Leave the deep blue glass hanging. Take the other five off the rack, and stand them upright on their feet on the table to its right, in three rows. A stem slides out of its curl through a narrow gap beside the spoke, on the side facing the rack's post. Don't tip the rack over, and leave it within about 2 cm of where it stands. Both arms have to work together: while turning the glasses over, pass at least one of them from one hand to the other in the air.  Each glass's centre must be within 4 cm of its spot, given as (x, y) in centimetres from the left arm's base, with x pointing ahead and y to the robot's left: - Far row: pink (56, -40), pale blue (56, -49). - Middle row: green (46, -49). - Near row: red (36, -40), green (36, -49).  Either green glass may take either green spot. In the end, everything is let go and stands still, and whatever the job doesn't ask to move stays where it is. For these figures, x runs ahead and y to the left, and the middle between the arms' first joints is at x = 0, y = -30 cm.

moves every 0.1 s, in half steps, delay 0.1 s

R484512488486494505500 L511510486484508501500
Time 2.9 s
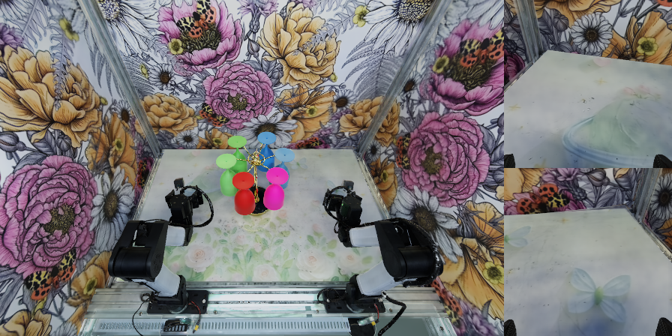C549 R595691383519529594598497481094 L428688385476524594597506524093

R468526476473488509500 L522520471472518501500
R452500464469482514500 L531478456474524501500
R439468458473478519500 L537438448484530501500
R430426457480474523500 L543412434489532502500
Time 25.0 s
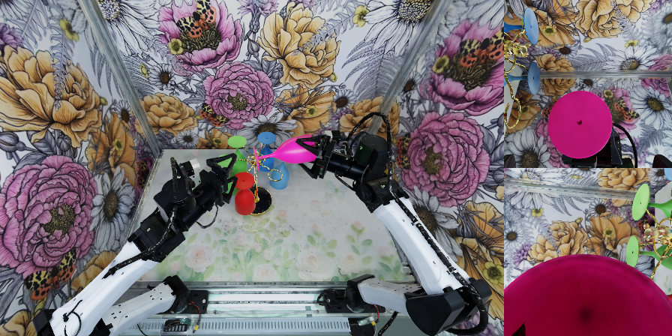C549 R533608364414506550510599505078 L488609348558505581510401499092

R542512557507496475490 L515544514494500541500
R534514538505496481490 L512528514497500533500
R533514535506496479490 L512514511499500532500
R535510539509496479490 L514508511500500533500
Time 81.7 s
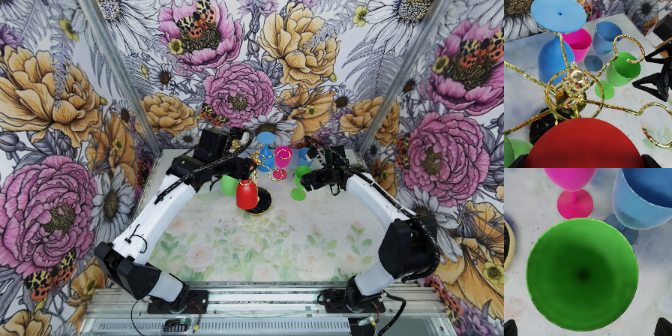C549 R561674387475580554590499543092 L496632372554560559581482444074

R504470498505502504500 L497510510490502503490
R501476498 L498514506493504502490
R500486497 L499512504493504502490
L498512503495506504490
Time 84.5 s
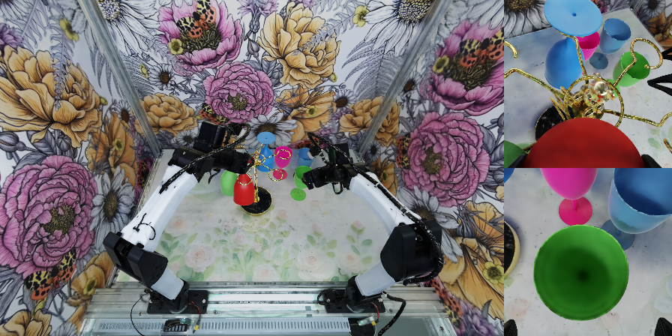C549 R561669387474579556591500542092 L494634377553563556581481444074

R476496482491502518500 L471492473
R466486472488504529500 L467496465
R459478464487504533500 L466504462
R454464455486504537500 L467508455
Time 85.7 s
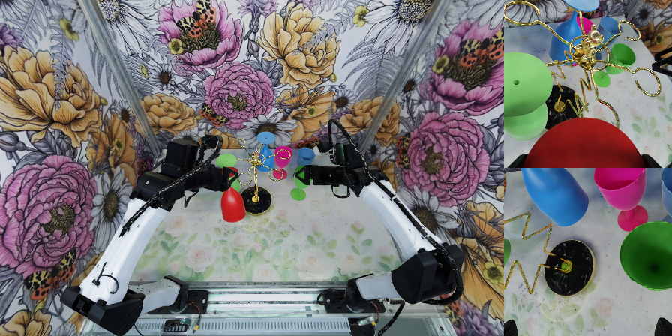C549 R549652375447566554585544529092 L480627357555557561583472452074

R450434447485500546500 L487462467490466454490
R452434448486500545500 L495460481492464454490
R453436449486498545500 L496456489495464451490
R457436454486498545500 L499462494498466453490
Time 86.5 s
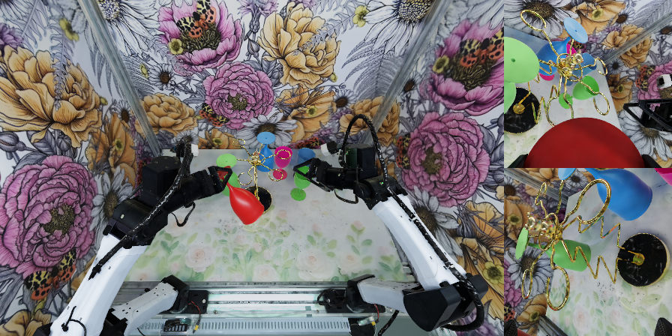C549 R541634363428546552561578516092 L479615346557538573573436476074

R468434466489498544500 L493462520501460446490
R467434467490498546500 L487462523502458444490
R469436469490500546500 L485464523504456442490
R470436470492500544500 L482470524504458442490
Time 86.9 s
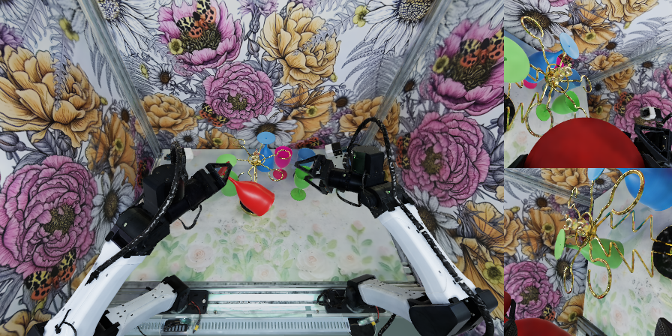C549 R538627358421533552544589509092 L480612347552527581560421488074

R471432473492502544500 L482472524505458444490
R471430473492502544500 L479474524505460444490
R471432475492502544500 L479474524507460445490
R473434477494504541500 L478478529505460444490
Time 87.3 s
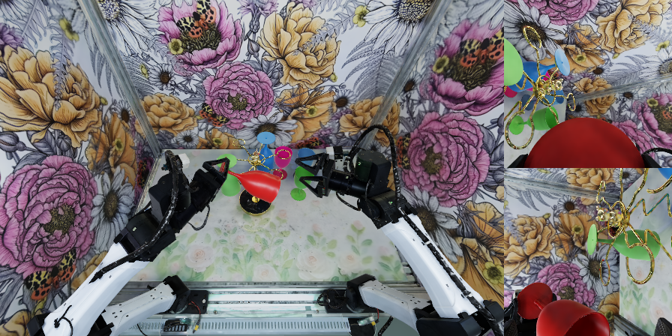C549 R534619354417519552524597503092 L480610349543517588542410497074

R473438479495504539500 L481478528507460445490
R478450486498502529500 L482482524506466456490
R480458490502502524500 L481486521504470458490
R480464493504502518500 L481490518505472461490
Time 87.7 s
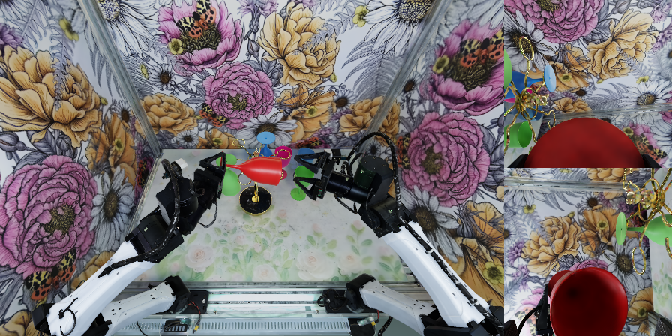C549 R531613350415508552508600498092 L479608352532508594523403501074

R478468489503500515500 L483494515505474464490
R484470491506500512500 L489498512505480471490
R485476493506500509500 L493502510503484480490
R484482495505498506500 L496506509501490486490
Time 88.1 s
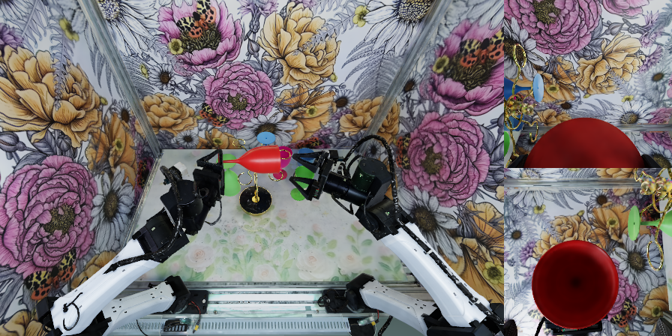C549 R528610349415503552502600496092 L477607353524503597510400501074

R480486497505496504500 L501510506500492490490
R478488499503496502500 L505514506498494493490
R478490499 L505516506499496494490
R482490501 L501514506499496494490
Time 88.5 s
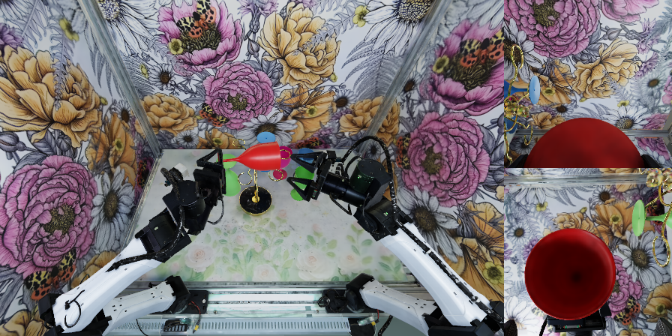C549 R526610348414502550500600496092 L478607353522502597507400501074

R489486502506498502500 L499512504501496496490
R492484504506500502500 L498510503
R492484504506500502500 L498510503
R493484502506500502500 L498510503
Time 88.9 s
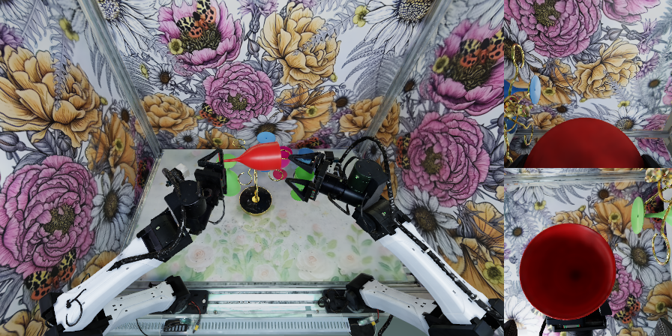C549 R525611347413503550500600495092 L478607354522502598506400501074

R493484502509498502500 L499508502
R494484501507498500500
R496484499506498502500
R498486496506498502500
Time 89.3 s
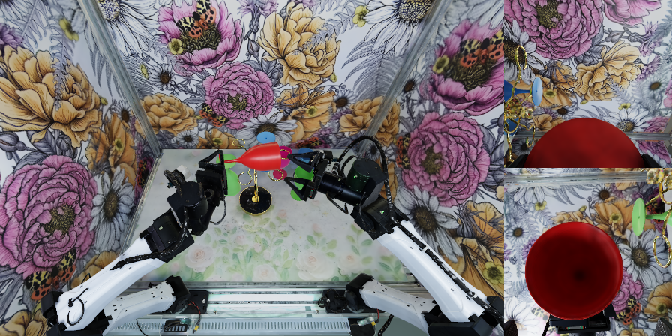C549 R524610348413502550500600495092 L478609354520502598505400501074

R501486496
R500492497
R500494497
hold
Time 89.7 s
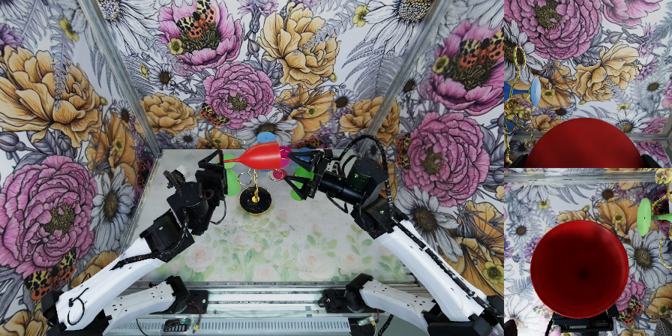C549 R524609348413500550499600497092 L478609354520502598505400501074

hold
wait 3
R489496512503504500500
R478490526504508501500
R459490537503506500500
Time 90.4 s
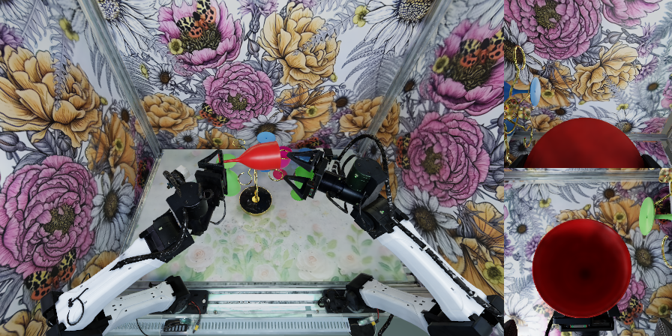C549 R523608348413500549499600499092 L478608354520502598504400501074

R449494544
R450500540498504499500
R456502534
R468502529
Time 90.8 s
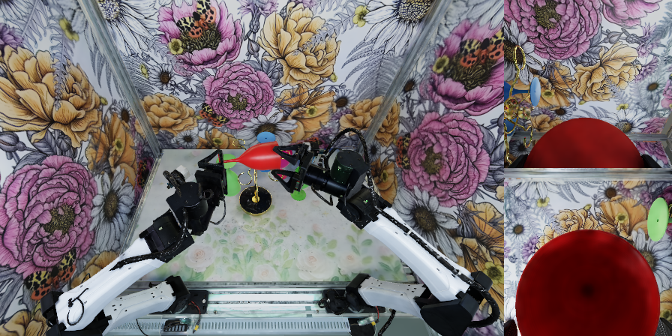C549 R514608353413501549500600499092 L478608354520502598504400501074

R473500525
R477500520500502500500
R478500519
R486502515
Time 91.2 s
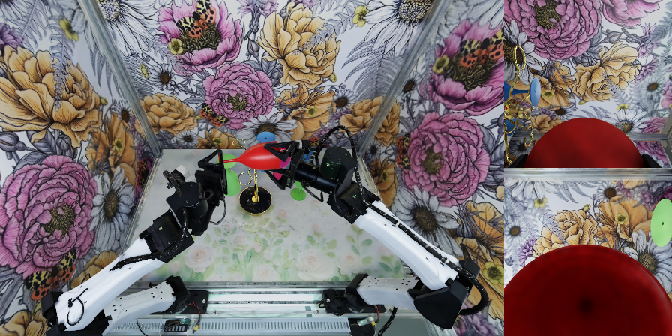C549 R509608356413501549500600498092 L478608354520502598504400501074

R493504510
R498502509
R500500507
R500502507
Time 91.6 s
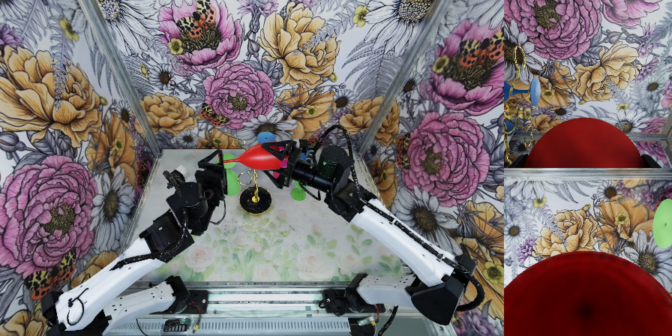C549 R508608356413501549500600498092 L478608354520502598504400501074

R500502507
R499502504498500499460
R500502503500500500460
R502500501500500500460
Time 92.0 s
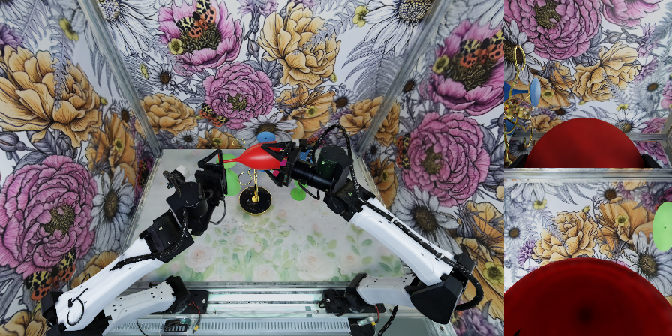C549 R507608357413501549500600498080 L478608354520501598504400501074

R502502501500500500460
R502500501500500500460
L487504497498494503520
L474508498496488505520
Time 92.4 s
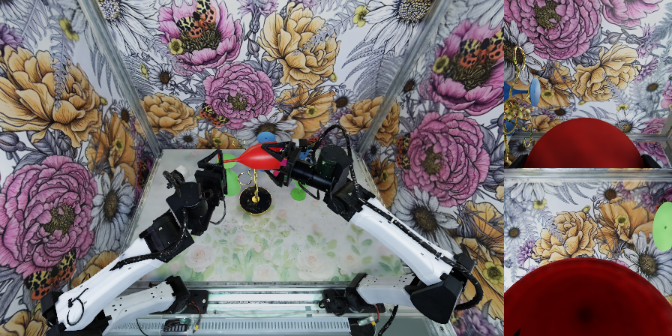C549 R507608357413501549500600498080 L478608354520501598504400501074

R518522486497492490490 L471508478497490508517
R535544474493482480490 L476508462498494509500
R536544472492482481490 L485508466498498509500
R553548467495486476490 L496512469496506515500
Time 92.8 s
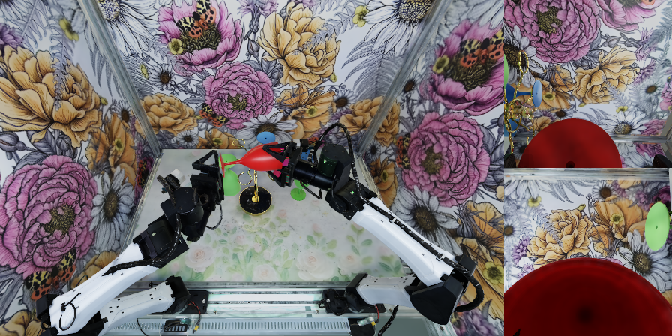C549 R510610357412505547505600498080 L475608349519501598505400501092

R561552463497490470490 L509518472497512520500
R570558468497494468490 L518518466497518523500
R574556459502494461490 L503508480500512523500
R574552446508492456490 L486500499500504523500
